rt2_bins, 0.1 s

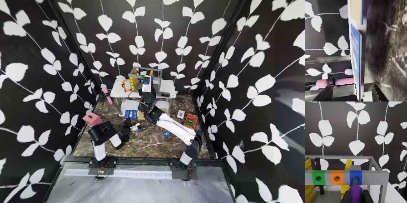R 364 -41 499, 98 -17 14, -17 -98 0, 18. L 327 151 80, 99 3 -15, -15 0 -99, 51. Camera -125 -57 908, 64 0 -77, 2 -100 2

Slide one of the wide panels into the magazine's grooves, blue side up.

0 128 128 128 128 128 128 255 128 128 128 128 128 128 113
